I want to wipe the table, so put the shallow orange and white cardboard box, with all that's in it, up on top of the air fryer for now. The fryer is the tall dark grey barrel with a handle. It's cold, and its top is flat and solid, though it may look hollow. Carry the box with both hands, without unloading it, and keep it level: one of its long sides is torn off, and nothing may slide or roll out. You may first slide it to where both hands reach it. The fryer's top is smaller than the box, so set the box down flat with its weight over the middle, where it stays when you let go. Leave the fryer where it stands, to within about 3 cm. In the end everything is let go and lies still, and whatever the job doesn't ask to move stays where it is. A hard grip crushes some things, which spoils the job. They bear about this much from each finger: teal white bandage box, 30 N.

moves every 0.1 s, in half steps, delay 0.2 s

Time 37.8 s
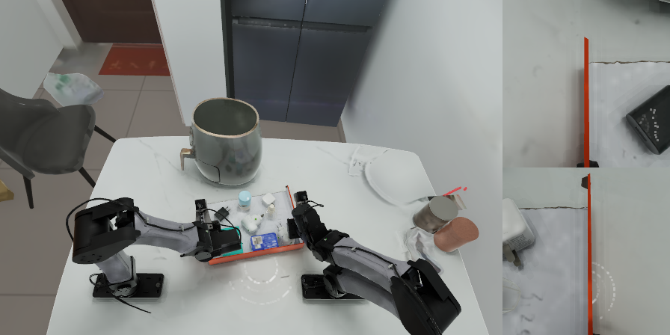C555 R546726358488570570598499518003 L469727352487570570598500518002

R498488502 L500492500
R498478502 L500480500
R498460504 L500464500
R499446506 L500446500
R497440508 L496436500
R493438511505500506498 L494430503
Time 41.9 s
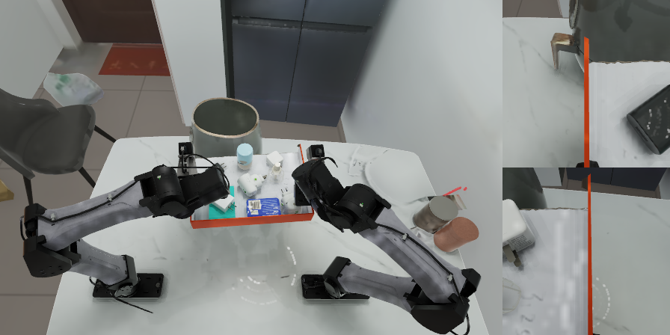C555 R543659356495566575600500507003 L466660358494568573600501507003

R491426537488502497498 L513434557488516503498
R483462558488500497498 L510472571488516501498
R480490564488500497498 L513500579488516499498
R480508566490500499498 L516516583490516499498
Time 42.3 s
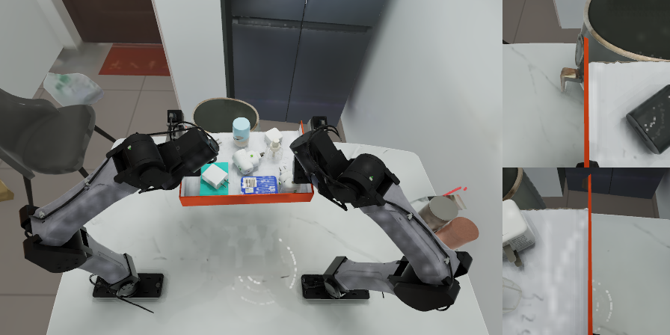C555 R540644361496566575600500505003 L463644365495567574600501505003

R490506545 L528514564494516499498
R493502551 L526512570498516498498
R491500559 L523510580500516496498
R486500572498502498498 L516510591500516496498
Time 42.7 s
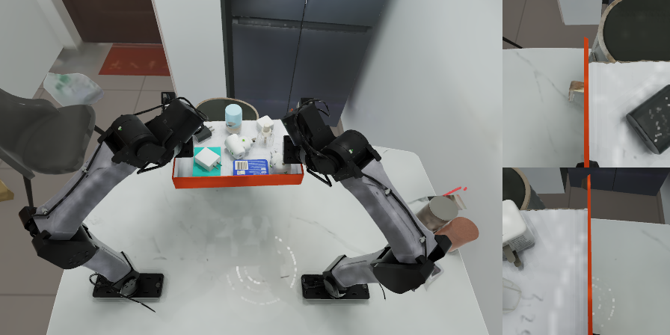C555 R535644372496569572600501505003 L458644375494570571600502506003

R481500578 L511510597498516496498
R483500578 L511508599500516496498
R485498580498502498498 L513508603500516496498
R485498582 L512510605502514496498
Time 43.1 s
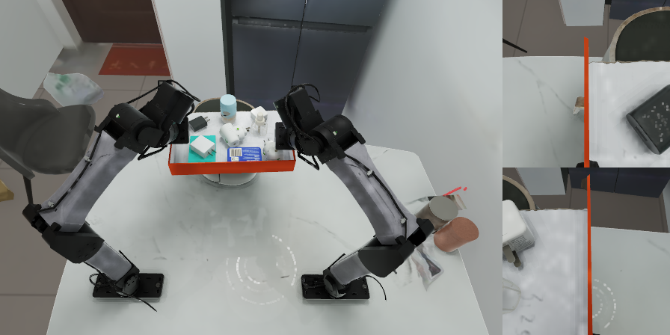C555 R530645384496570571600501505003 L453644387494572570600503506003

R485498582 L510508608502514496498
R487500575 L511510603503514494498
R490504567500504498498 L515512597503514494498
R495506557 L520516587503514494498
